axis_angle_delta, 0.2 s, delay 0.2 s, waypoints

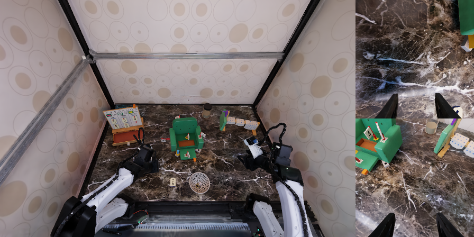R 222 -281 178, 66 34 -67, 47 -88 1, 55. L 215 191 54, 42 -24 -87, 0 -96 27, 51. Camera -123 63 884, 64 -1 -77, -1 -100 1

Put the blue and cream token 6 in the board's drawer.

right position: 0.0 0.1 0.0; rotation: 0.48 0.87 -0.05 0.5; gripper: 5.5
left position: -7.1 -7.1 -0.5; rotation: 0.45 0.89 -0.01 25.9; gripper: 5.2
